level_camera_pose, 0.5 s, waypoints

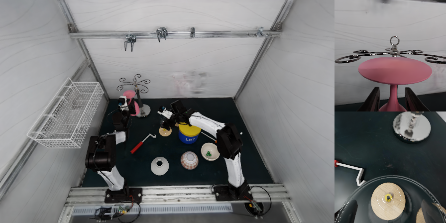R -18 764 549, -62 72 31, 42 -3 91, 92. L -239 622 620, 15 -23 96, 99 0 -15, 36. Camera 888, 0 77 64, 100 0 0
R496691387438572531542497591092 L440656405515477596599500485036

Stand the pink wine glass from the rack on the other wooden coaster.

R503684382439573530542498591093 L441654406516477596599500484000
